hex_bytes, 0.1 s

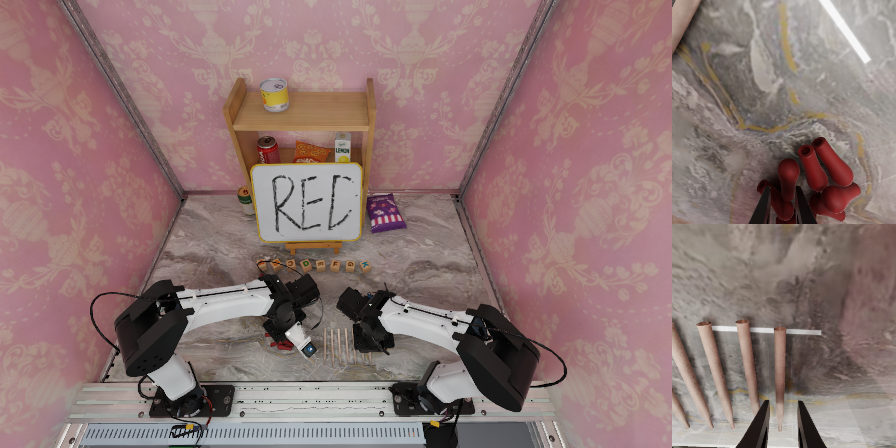R 92 851 248, 1 100 -1, 100 -1 4, 20. L -140 848 288, 0 100 0, -72 0 -70, 18. Camera 874, 0 78 63, 100 1 0

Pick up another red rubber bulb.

8037FB81B800800800C7080080B81C800800800D0D
